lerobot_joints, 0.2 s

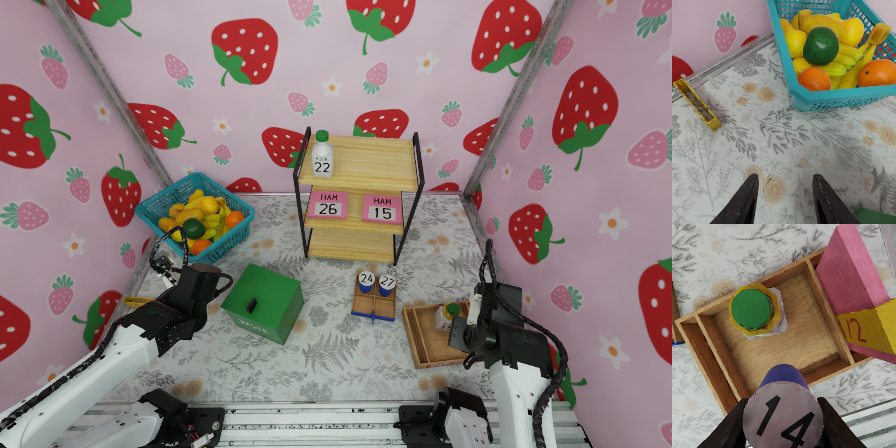R joints -17 43 41 -66 1 2, 157 -355 124, 36 -12 -93, -34 -94 -1, 46. L joints -24 61 37 -30 -43 -52, 280 304 146, 67 44 -59, 63 -77 14, 39. Camera -52 -59 791, 63 0 -77, -1 -100 0
{"right_j1.pos": -17.4, "right_j2.pos": 43.1, "right_j3.pos": 40.9, "right_j4.pos": -66.4, "right_j5.pos": 0.5, "right_j6.pos": 2.0, "right_grip.pos": 50, "left_j1.pos": -23.8, "left_j2.pos": 60.5, "left_j3.pos": 37.4, "left_j4.pos": -30.3, "left_j5.pos": -43.2, "left_j6.pos": -52.2, "left_grip.pos": 42}

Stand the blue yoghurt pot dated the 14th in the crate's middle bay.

{"right_j1.pos": -18.9, "right_j2.pos": 43.9, "right_j3.pos": 36.9, "right_j4.pos": -61.4, "right_j5.pos": 0.6, "right_j6.pos": 1.0, "right_grip.pos": 0, "left_j1.pos": -18.2, "left_j2.pos": 70.0, "left_j3.pos": 43.0, "left_j4.pos": -38.1, "left_j5.pos": -45.4, "left_j6.pos": -63.2, "left_grip.pos": 43}
